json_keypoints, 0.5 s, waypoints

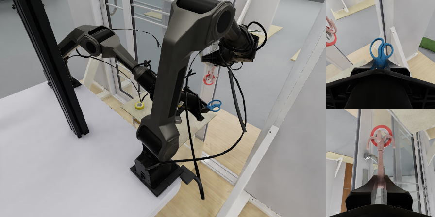R 434 -176 906, 52 64 -57, -78 63 0, 10. L 328 -225 760, 76 -35 -55, -50 -86 -14, 20. Camera -211 -528 1276, 53 53 -66, 71 -70 1
{"right": {"points": [371.6, -252.3, 974.6, 445.7, -185.4, 906.2, 422.0, -166.2, 906.2]}, "left": {"points": [236.7, -182.9, 825.3, 317.8, -242.1, 756.7, 337.9, -207.6, 762.5]}}

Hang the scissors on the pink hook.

{"right": {"points": [371.6, -252.2, 974.6, 441.7, -182.0, 906.3, 426.2, -169.3, 906.3]}, "left": {"points": [254.9, -160.3, 878.1, 355.3, -203.8, 825.7, 366.9, -171.6, 833.0]}}
